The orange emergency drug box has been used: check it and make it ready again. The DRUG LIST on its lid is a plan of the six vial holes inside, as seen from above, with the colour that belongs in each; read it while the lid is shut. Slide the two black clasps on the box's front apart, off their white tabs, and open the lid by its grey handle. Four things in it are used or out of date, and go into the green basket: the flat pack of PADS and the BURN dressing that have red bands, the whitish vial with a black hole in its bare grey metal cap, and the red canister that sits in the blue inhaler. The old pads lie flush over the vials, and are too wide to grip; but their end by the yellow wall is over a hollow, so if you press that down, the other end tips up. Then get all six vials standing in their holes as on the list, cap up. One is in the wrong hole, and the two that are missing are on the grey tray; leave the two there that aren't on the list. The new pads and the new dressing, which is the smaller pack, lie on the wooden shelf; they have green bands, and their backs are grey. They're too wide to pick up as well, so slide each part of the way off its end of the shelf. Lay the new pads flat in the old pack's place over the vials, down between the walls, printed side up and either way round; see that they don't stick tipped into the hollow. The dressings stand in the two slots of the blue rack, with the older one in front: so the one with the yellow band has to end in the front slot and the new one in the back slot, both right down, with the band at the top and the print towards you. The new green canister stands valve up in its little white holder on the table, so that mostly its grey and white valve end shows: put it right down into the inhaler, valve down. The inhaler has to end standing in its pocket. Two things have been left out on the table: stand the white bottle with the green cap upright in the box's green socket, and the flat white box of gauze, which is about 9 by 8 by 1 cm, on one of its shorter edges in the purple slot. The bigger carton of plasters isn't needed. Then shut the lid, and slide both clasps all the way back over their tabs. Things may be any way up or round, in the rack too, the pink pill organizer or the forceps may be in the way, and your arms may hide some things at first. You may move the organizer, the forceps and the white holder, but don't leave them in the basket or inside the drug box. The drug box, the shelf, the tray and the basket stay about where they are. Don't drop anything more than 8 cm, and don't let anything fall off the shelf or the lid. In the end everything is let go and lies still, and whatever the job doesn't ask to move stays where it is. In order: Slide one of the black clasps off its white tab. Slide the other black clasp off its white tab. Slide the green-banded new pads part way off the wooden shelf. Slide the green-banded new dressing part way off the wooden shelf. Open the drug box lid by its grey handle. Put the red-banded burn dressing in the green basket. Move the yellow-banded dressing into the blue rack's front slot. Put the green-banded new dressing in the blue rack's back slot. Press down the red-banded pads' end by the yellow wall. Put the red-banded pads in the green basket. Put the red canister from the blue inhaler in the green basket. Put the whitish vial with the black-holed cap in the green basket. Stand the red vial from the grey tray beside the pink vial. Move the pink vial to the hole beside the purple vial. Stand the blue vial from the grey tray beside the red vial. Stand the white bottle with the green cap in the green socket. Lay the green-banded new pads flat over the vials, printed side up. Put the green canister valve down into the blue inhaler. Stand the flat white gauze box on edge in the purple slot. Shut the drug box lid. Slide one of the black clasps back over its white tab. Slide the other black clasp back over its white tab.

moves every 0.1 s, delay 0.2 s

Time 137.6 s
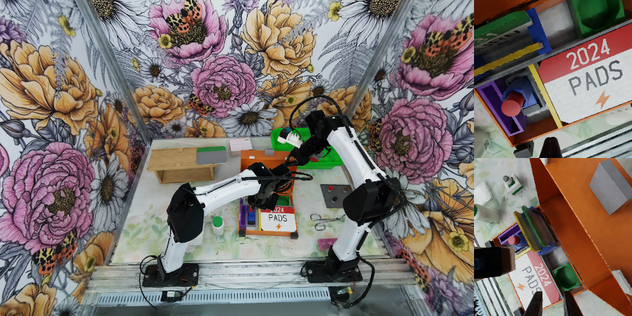C550 R551658374444583503553533578019 L529688342510599510591496458000

R514503472486512511500 L501531495499499505500
R516507467484513512500 L494526497499498505500
R515507468484514513500 L490521496499499506500
R512508467483514513500 L491514498499499506500
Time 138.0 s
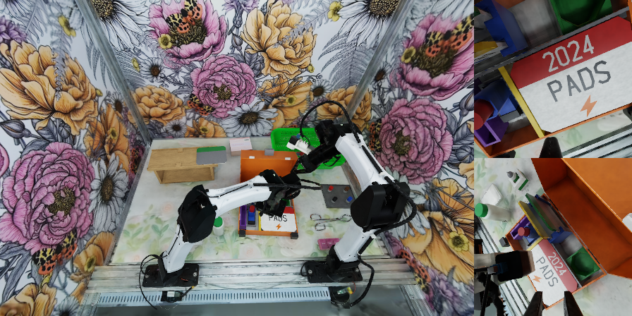C550 R558663367439579498559548565019 L533694339508599509590497457000

R509510467483514513500 L491511498499499505500
R507510468483514513500 L491511498499499506500
R505510469483514513500 L491511498499499506500
R505512473484515513500 L490511497499499506500
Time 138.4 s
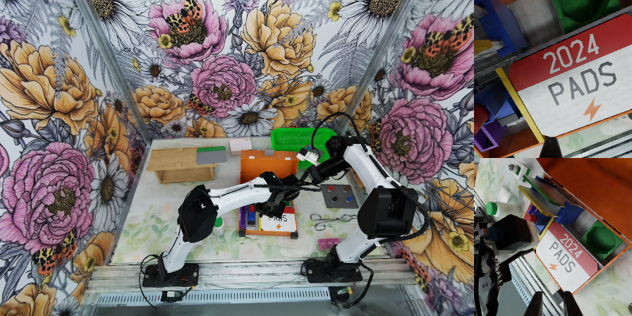C550 R563671356431572492562565544019 L533694339508599509590497457000

R504514477486515514500 L490510497499499506500
R505520483489516514500 L491509497499499505500
R506525488493517513500 L493507497499499504500
R505520494497514511500 L495505497
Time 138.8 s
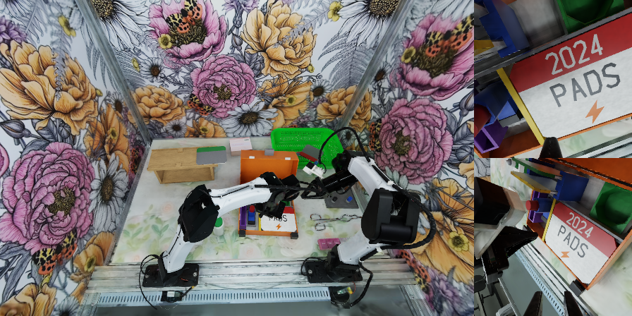C550 R566679347423563490560577521019 L532696339506599510591499458000

R503519498499513510500 L497502498
R502517501500512509500 L498500498
R502518499498512509500
R502515500498511508500
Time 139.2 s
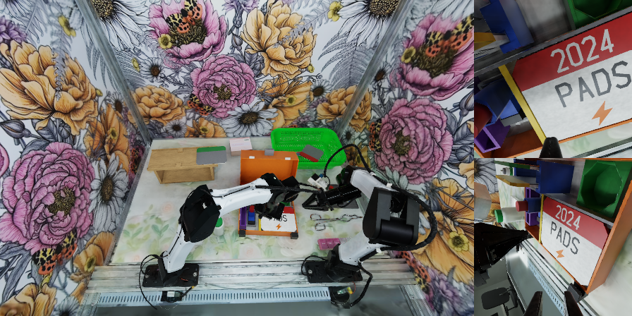C550 R568689343417556497555583508019 L531697339503600509591501459000

R501509503499508507500
R496505503499505506500
R493503502499504505500
R491502500499503504500
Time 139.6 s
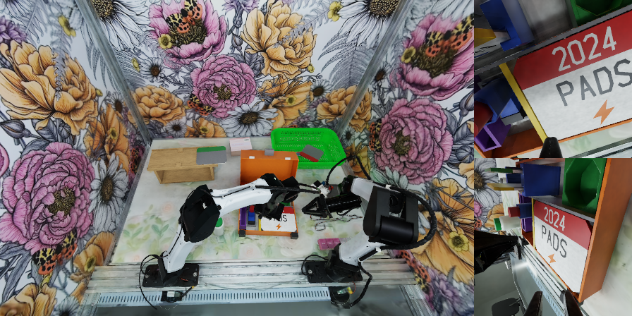C550 R569694343415552503552585502019 L531697339503600509591501459000

R491502499498502504500
R490500499499502503500
R491499500499502503500
R490499499499502503500
